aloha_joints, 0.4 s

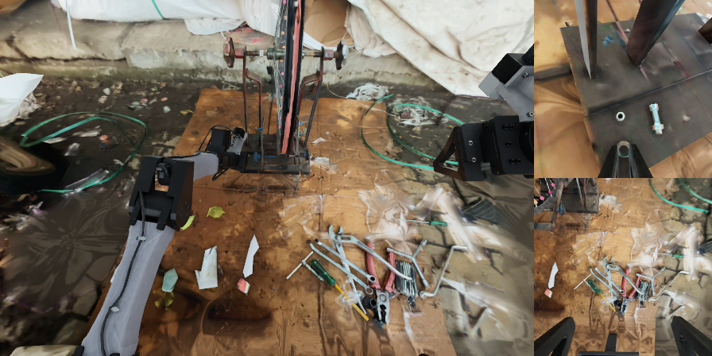R joints -13 76 98 -84 -6 -13, 275 -293 462, 47 0 -88, 2 -100 1, 92. L joints -9 167 127 -3 16 4, 655 98 51, 63 -39 -67, -41 -90 14, 11. Camera 52 5 711, 61 0 -79, 1 -100 0
[-0.155, 2.917, 2.208, -0.049, 0.284, 0.068, 0.12, -0.233, 1.326, 1.710, -1.461, -0.097, -0.221, 1.00]

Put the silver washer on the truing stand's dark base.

[-0.156, 2.958, 2.286, -0.075, 0.303, 0.067, 0.08, -0.233, 1.326, 1.710, -1.461, -0.097, -0.221, 1.00]
